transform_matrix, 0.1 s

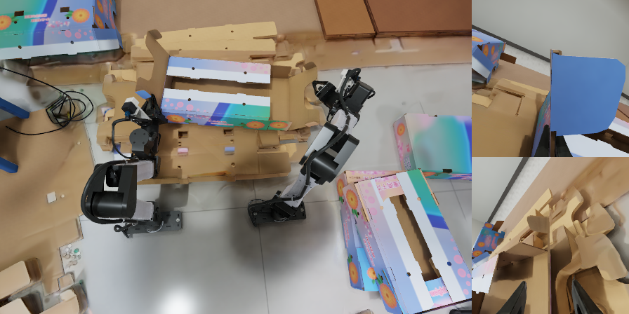R 434 -416 183, 88 29 -37, -7 -69 -72, 44. L 388 192 232, 98 -7 16, -13 -90 41, 3. Camera -151 -29 1017, 36 -6 -93, -8 -100 3
right matrix: 0.464 -0.074 0.882 0.434 -0.666 -0.686 0.293 -0.416 0.584 -0.724 -0.368 0.183; gripper: 0.044
left matrix: -0.115 -0.134 0.984 0.388 0.427 -0.901 -0.073 0.192 0.897 0.412 0.160 0.232; gripper: 0.003

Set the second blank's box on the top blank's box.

right matrix: 0.464 -0.076 0.883 0.452 -0.661 -0.693 0.288 -0.412 0.590 -0.717 -0.372 0.180; gripper: 0.041
left matrix: -0.114 -0.134 0.984 0.388 0.426 -0.902 -0.074 0.192 0.897 0.411 0.160 0.232; gripper: 0.000
